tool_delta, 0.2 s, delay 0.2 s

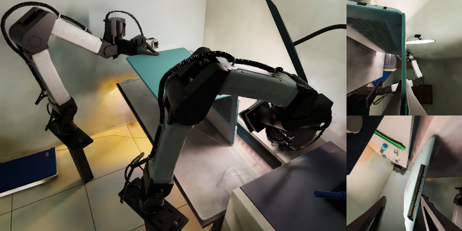R 239 450 559, -18 51 84, -82 40 -41, 69. L -66 385 796, 90 4 -44, 5 -100 2, 6. Camera 632, 0 65 76, 100 0 0

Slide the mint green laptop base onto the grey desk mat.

R509535498484509522501 L499497499501500497494
